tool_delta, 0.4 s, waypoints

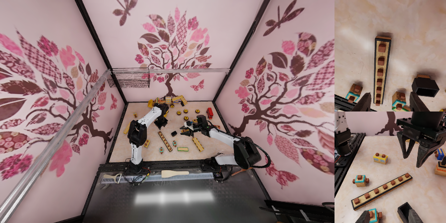R 123 703 376, -95 31 -3, -3 1 100, 43. L -47 748 437, 4 99 -10, 78 3 63, 42. Camera 871, 0 77 64, 100 0 0

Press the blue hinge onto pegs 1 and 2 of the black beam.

R500500500500499500499 L610505478501548458499
